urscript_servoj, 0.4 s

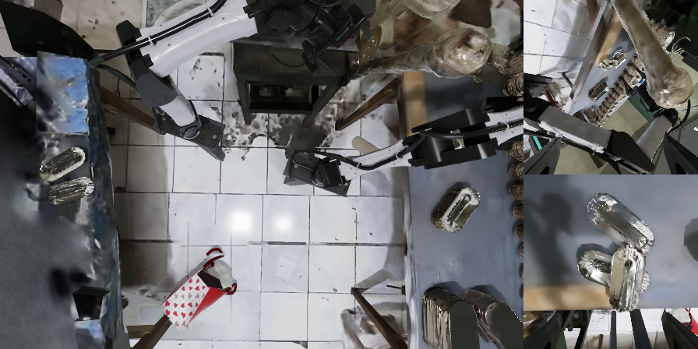R joints -54 122 121 -80 1 20, 260 -589 162, 8 -14 -99, -96 -29 -4, 92. L joints -48 90 99 -51 27 -104, 223 -134 325, 11 -79 -61, 66 -40 64, 92. Camera -122 -42 860, 7 0 -100, 34 -94 3
servoj([-0.9340, 2.1231, 2.1033, -1.3967, 0.0258, 0.3404]) # right
rq_move(0) # right
servoj([-0.8399, 1.5774, 1.7214, -0.8915, 0.4694, -1.8221]) # left
rq_move(0) # left

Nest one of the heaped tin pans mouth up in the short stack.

servoj([-0.9469, 2.1614, 2.0617, -1.3500, 0.0497, 0.3562]) # right
servoj([-0.8412, 1.5774, 1.7232, -0.8898, 0.4694, -1.8231]) # left
